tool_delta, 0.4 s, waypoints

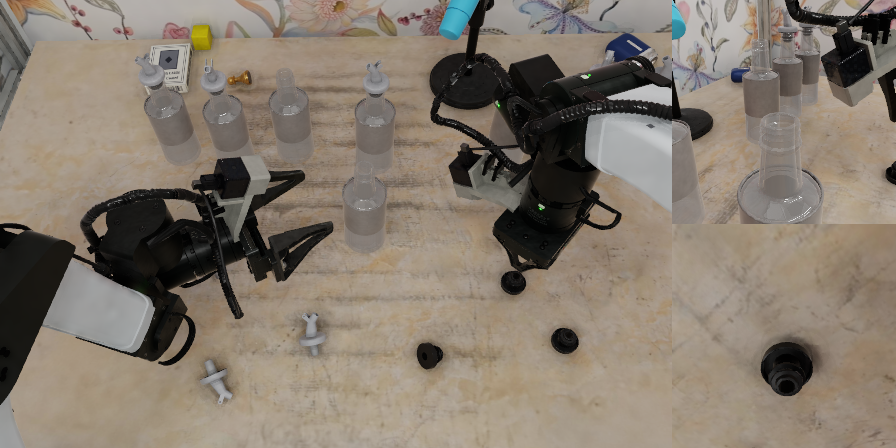R 194 622 340, 1 100 0, 67 -1 74, 34. L -56 573 381, 90 0 43, 43 0 -90, 74. Camera 705, -4 85 52, 100 4 0

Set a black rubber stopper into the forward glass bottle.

R507502541498503499499 L500500500500500500501
